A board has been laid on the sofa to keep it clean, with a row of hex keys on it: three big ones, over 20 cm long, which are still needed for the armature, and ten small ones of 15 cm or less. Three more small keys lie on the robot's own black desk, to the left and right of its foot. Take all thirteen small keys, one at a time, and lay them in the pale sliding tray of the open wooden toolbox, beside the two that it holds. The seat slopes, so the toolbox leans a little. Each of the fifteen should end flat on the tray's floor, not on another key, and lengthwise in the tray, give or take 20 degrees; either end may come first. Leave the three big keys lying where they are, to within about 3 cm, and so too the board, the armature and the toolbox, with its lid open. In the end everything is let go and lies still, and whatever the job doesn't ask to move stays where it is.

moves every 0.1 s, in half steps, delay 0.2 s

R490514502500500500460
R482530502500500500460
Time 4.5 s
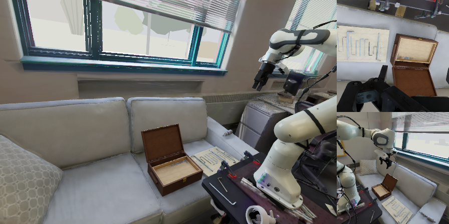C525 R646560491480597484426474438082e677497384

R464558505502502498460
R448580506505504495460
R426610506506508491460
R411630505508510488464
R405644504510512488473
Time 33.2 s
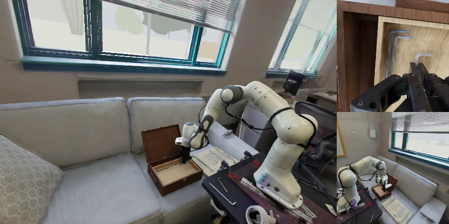C525 R566728498509599494557490418004e607564469

R483522518505494503496
R483520516505494503496
R483516516505494503496
R483514516505494503496
R483514516504494501496
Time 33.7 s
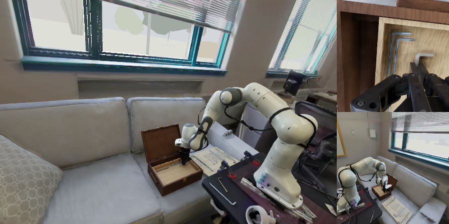C525 R566730498509599494556490418004e607567470

R482512514504494501496
R486512511502494502496
R489510506
R495506503
hold
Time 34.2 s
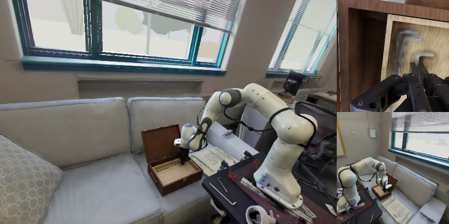C525 R565732500508600496559492419004e606569469

hold
hold
R502496498
R502496498
R502496498
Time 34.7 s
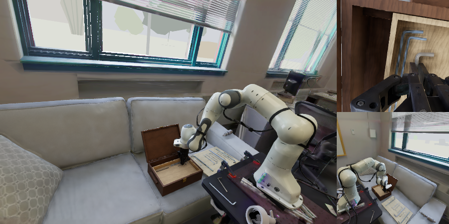C525 R564733500508600496559492420004e606570469

R502496498
R502496498
R502496498
R502496498
R502496498
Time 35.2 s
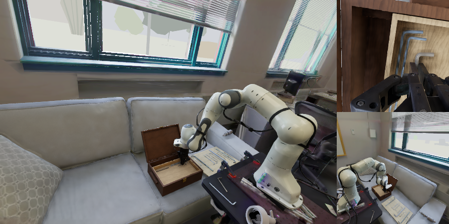C525 R564733500508600496559492420004e606570469

R502496498
R502496498
R502496498
R502496498
R502496498
R502496498
R502496498
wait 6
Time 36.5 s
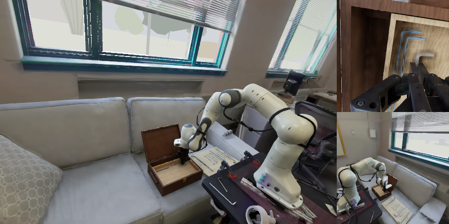C525 R564732500508600496559492420004e606569469

R500502500500500500514
R500502500500500500505
hold
hold
hold
hold
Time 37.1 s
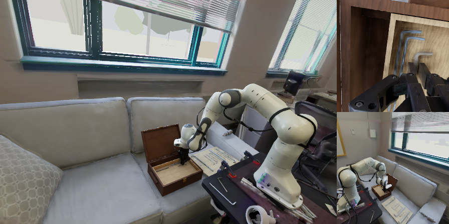C525 R564732500508600496559492420009e606569469

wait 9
R498482500
R496462501
R494424499500506500500
R493390495502510500500
R493350467501528496500
R494322438503546493500
R497310405504562489518
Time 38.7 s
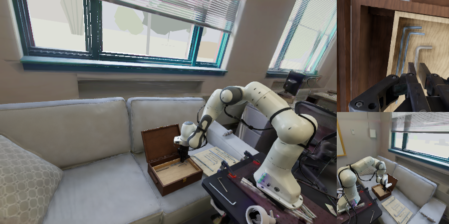C525 R562725501506600496557493418009e606562468

R501306382503574485518
R506310366505584483516
R509316362507590482508
R516324362509596482500
R518330362509602482500
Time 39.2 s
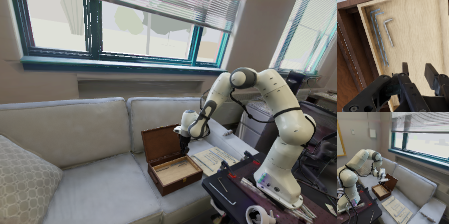C525 R557695485507600494520492402027e606535456

R525338357509604484500
R528346354509606486500
R544362342509604486500
R555378336509602486500
R577410332510598488500
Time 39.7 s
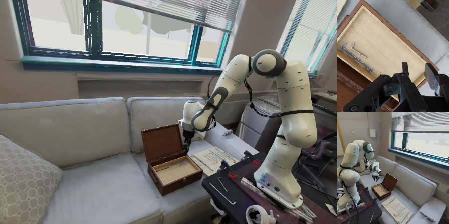C525 R556669458511599491459496409027e611511433

R593434331508594488500
R614456335508588490500
R622468341507580493500
R622480364507564496500
R618486383508548498500
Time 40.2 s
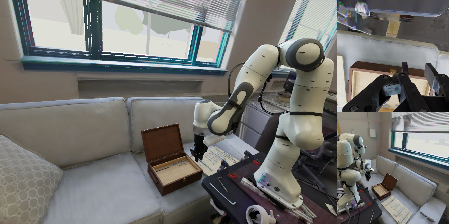C525 R570657427514598487416505446027e625498416

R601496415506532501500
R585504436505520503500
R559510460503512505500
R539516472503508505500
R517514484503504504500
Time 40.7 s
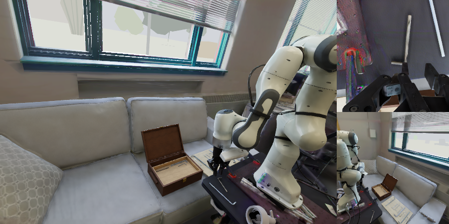C525 R591658407514598486406509467027e635494408

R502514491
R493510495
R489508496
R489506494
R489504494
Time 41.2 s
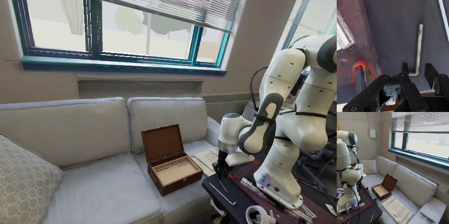C525 R596661405513598487405508469027e635494406

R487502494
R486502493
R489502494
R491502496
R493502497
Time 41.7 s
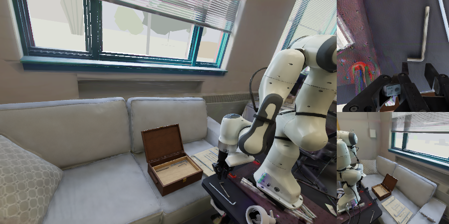C525 R595661405512598488405508469027e634494406

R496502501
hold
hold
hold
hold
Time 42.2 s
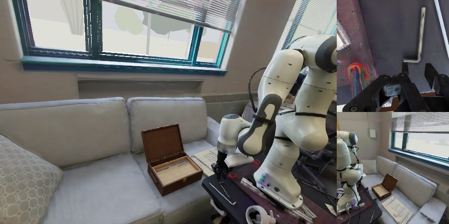C525 R594661404512598487405508469027e633495406

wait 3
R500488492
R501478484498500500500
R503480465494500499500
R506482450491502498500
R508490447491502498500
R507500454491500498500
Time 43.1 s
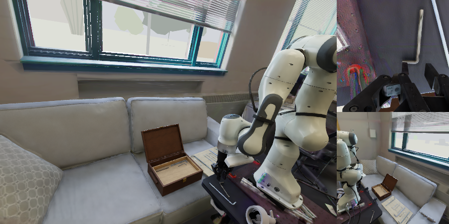C525 R594661403512598487405507470027e633494405

R506504470493500497500
R504508481
R502508489
R502506491
R500502492
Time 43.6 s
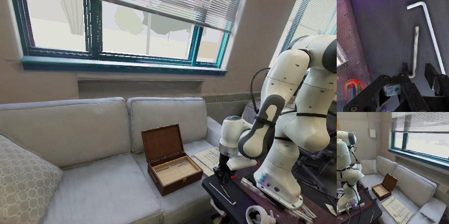C525 R595661397512598484405507470027e633494403

R500500492
R501500494
R501500494
R501500494
R501500496
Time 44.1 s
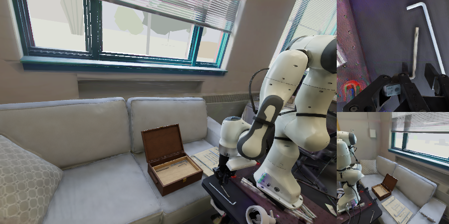C525 R595662397512598483405507470027e632495403

hold
hold
hold
hold
hold
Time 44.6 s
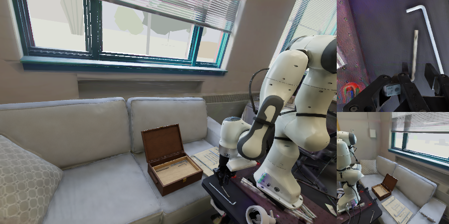C525 R595662396513598483405507470027e632495403

hold
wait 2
R500504502
R501510504
R501514504
R498518502
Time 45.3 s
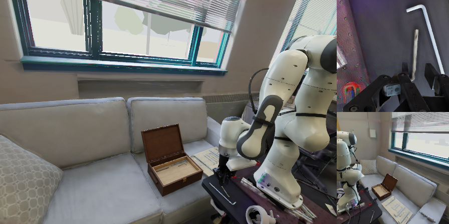C525 R595662396513598482405507470027e631495403

R496520503
R495520505
R495520507
R496518509
R496516509
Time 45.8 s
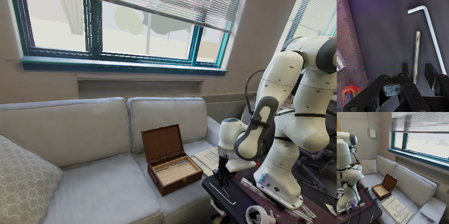C525 R596664395514597481405508470027e628496404

R494514509
R493514507
R493514507
R496514509
R496514509
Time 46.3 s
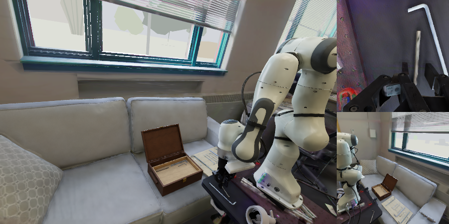C525 R596666395515597481405508470027e625497404

R496514509
R496514509
R496516509
R500500500500500500500
hold
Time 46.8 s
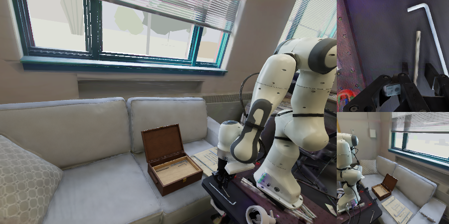C525 R596667395514597480405508470027e623498404

hold
hold
R500500500500500500473
R500500502500500500473
R500500502500500500475
R502500502500500500484
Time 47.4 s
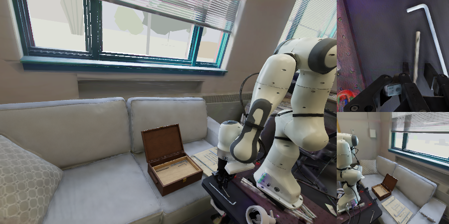C525 R595667395514597480405508470021e623498404

R502500502500500500492
hold
hold
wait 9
R502480502
R502460502
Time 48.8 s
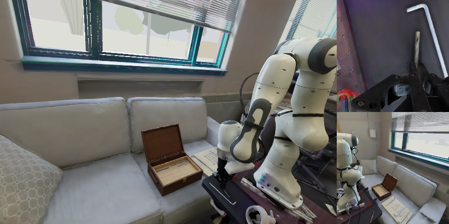C525 R595667395514597480405507470004e624498405

R479438518500496500496
R454420538502492502496
R420426579501476504496
R394438615499464504496
R380460648499450504496
R378480665496438503496
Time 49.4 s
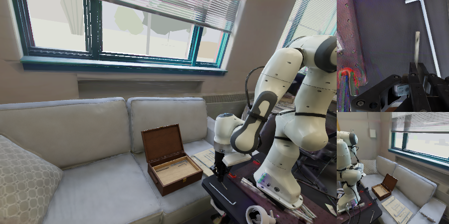C525 R590659401516597480408507461004e631495407

R383498674496426501496
R388514675496418499496
R398540675495410497496
R408560675495406497496
R427596669495404497496
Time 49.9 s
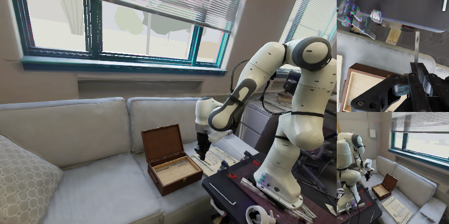C525 R570653432519597484431501427004e626498417

R442622662493402497496
R460648651493402497496
R467664643496404501496
R473676632496408503496
R478682625497412505496
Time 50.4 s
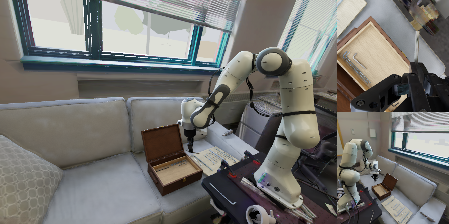C525 R563669461526596492484496401004e609513432

R480686616497418505496
R479688612499424504496
R476676594499438504496
R473666579501450506496
R470642553503466505496
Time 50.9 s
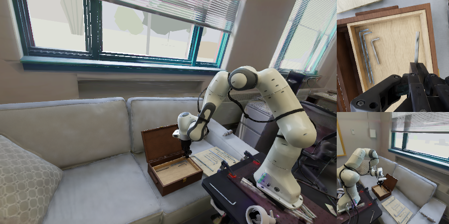C525 R565700482527596500534491406004e597537447

R468622535505478505496
R467596519505486505496
R466578513505490507496
R467560511505492507496
R469548510507492507496
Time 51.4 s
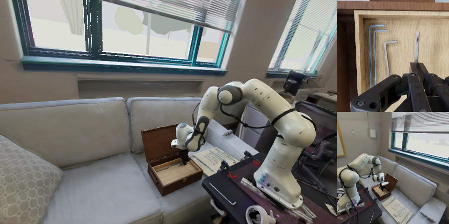C525 R566723489527596502547489413004e593558454

R471536510507494505496
R473528509507494505496
R473522507507494505496
R475516507505494505496
R475512507505494505496
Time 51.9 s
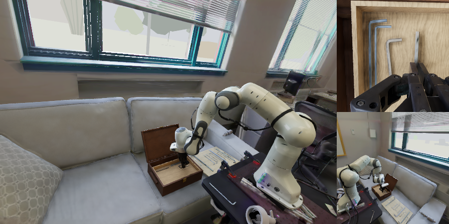C525 R566730490527596503548489413004e592565455

R476510505505494505496
R476508505505494505496
R476508505505494505496
R480508504505496503496
R486506501
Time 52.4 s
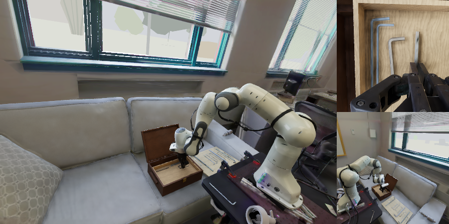C525 R565731490526597503549490413004e592567455

R491504498
R493502497
R495500497
hold
hold
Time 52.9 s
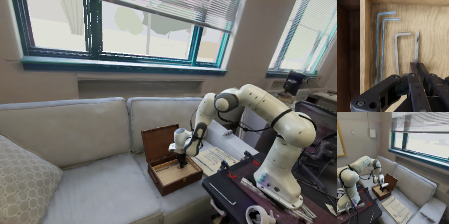C525 R562731490524597505551492414004e592568455

R504500501
R504500501
R504500501
R504500501
R504500501
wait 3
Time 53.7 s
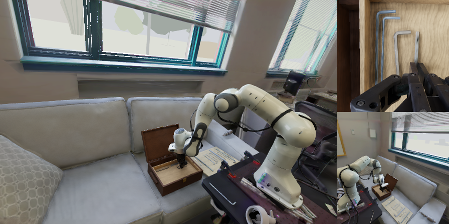C525 R562732490525597506550492414004e592568454

hold
R502500498500500500514
R502500498500500500505
hold
hold
R498496500
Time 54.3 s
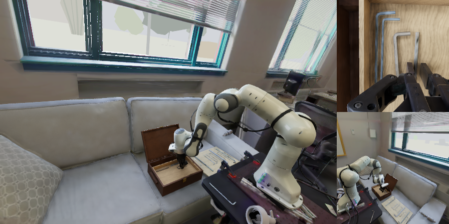C525 R563732490525597506550492414011e592568454

R498496500
R498496500
R498496500
R498496500
R498496500
R498496500
R500496500
R500496500
R500496500
R500496500
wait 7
R500480500
R498462500
R501428504500506500500
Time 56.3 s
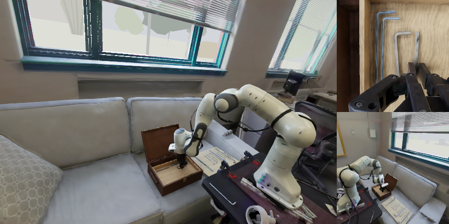C525 R562732490524597506550493414009e592568454

R504402507500512502500
R546390528500534502500
R589390546501552504500
R633418563499572506510
R657446573498584509510
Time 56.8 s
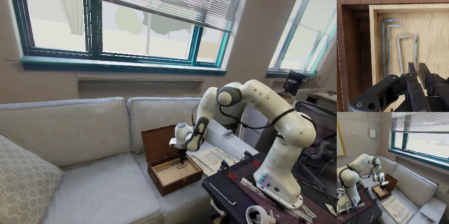C525 R563720494523597506543496410009e594558455

R659478575501594514508
R656498575503600516500
R646514577503604516500
R638522579505604515500
R629532585505602517500
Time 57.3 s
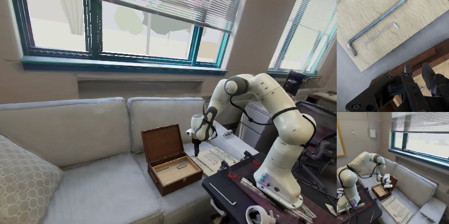C525 R593711509520598496489498401019e609547465

R621544588505598517500
R616564591505590517500
R609582599505582515500
R589602590505562513500
R571618582504546511500
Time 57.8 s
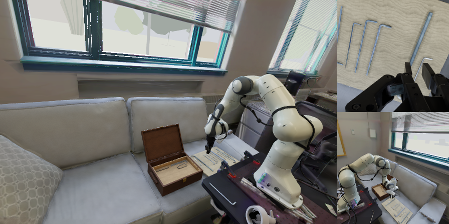C525 R622715524510599490433499426019e627550477

R540622559504528509500
R517622544502516508500
R498606529501508506500
R488590523501506506500
R487568519501504506500
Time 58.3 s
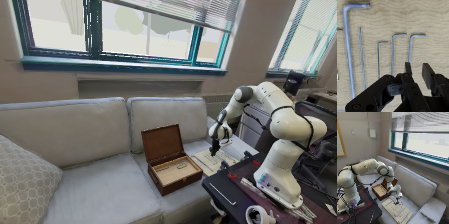C525 R637730534505599491418498443019e639565484

R489552518501504506500
R491536516501504506500
R493528514501504506500
R492522512501504506500
R494520511501504506500
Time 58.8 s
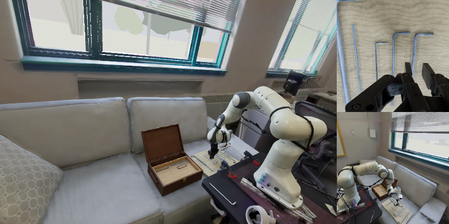C525 R636738535504599491418498443019e639574484

R494520509501504506500
R494520509501504506500
R496520509
R497516507
R499510504
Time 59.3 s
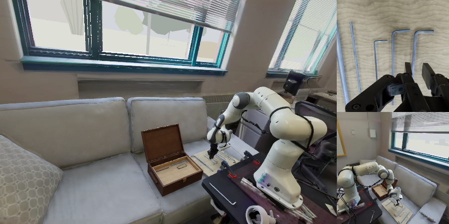C525 R635739535503600491417498444019e640575484

R498504502
hold
R498496500
R500496498
R502496498
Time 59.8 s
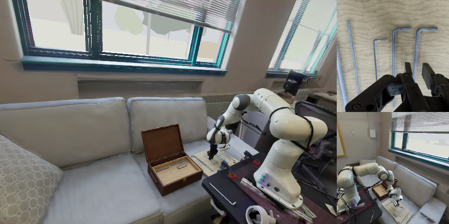C525 R635741536501600492417496445019e641578485

R502496498
R502496498
R502496498
R502496498
R502496498
R502496498
R502496498
R502496498
R502496498
R502496498
R502496498
R501502496496498499500
R501508494496496499500
R501510494496496499500
R499512496496496499500
R500514498
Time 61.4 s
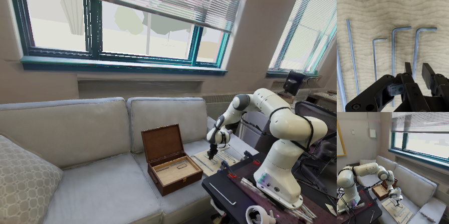C525 R635741536501600491417496444019e641578485

R500516498
R500518500
R500520502
R500520502
R498520502
R498520502
R499520504
R499518506
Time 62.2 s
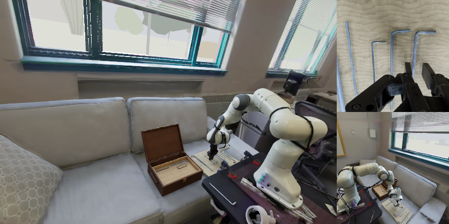C525 R635741535501599490418495443019e641578484

R499514506
R499508504
R501504504
hold
hold
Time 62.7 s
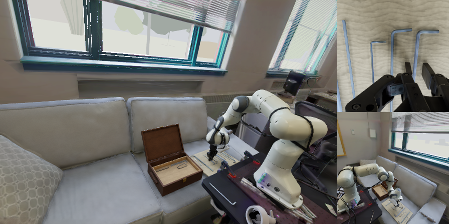C525 R635744535501599489418495443019e641581484

R502496500
R502496498
R502496498
R502496498
R502496498
R502496498
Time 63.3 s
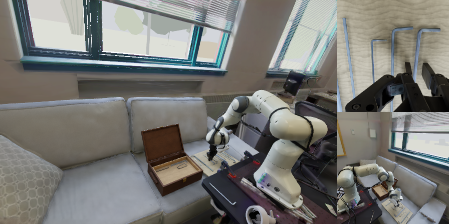C525 R635744536502599490418495442019e641581484

R501496496
R501496496
R501496496
R501496496
R499496496
R500496498
R500496498
R500496500
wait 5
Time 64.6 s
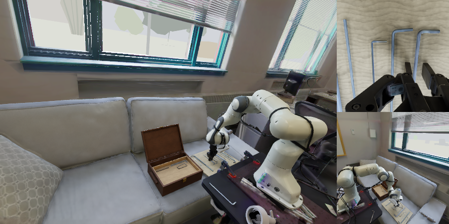C525 R635744535502599489418495442019e641581484

hold
hold
R500504500500500500481
R500506500500500500481
R500506500500500500484
R500506500500500500492
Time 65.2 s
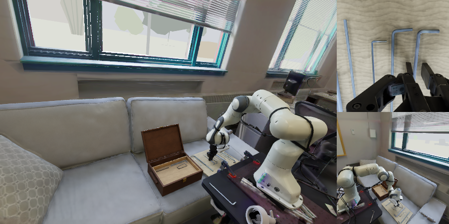C525 R635744535502599489418495443017e641581484

R500486502
R499464504
R495428503500496500500
R490398502500492500496
R461372479500478500496
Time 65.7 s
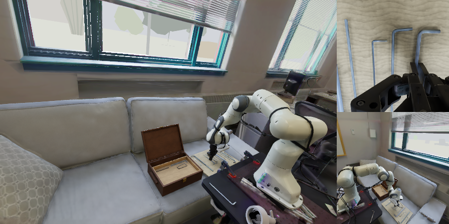C525 R635742536502599490418496442004e640578484

R434358454498466502496
R401372420496452503496
R378392398496442503496
R362418389499432504496
R356440390499426504496
